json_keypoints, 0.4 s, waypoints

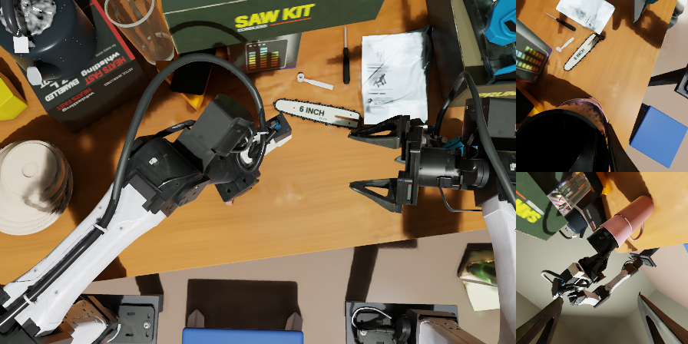R 277 -151 286, 13 93 -33, -64 -18 -75, 91. L 286 14 221, 24 -43 -87, -86 -51 2, 11. Camera 109 -3 954, 22 1 -98, 3 -100 0
{"right": {"points": [261.1, -263.4, 325.9, 312.3, -141.5, 327.7, 241.1, -161.0, 244.6]}, "left": {"points": [257.5, 66.5, 324.9, 272.9, 6.5, 220.9, 299.6, 22.4, 220.4]}}

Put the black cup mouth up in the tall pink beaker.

{"right": {"points": [260.8, -263.3, 325.8, 311.9, -141.2, 328.3, 241.0, -161.0, 244.1]}, "left": {"points": [248.6, 72.1, 314.9, 272.2, 15.2, 211.5, 289.3, 25.6, 211.6]}}
